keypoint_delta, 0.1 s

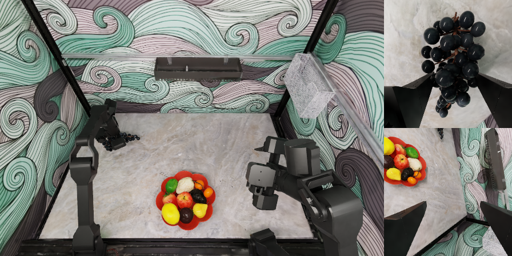R 184 513 293, -30 65 70, 19 -68 71, 86. L -383 835 631, -1 99 13, -47 -12 87, 60. Camera 894, 0 76 65, 100 0 0

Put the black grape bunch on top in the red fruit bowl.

R500500500501497503499503496 L500491499519505465481495537
